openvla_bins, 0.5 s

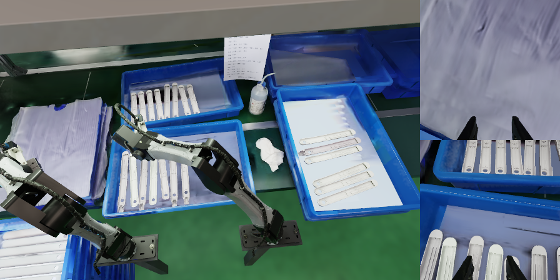R -256 7 974, -18 -16 97, 97 -20 14, 35. L -617 119 861, -23 14 96, 84 -47 27, 36. Camera 939, -2 -55 -84

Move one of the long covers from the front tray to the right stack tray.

105 169 117 125 130 129 95 128 128 128 128 128 128 95
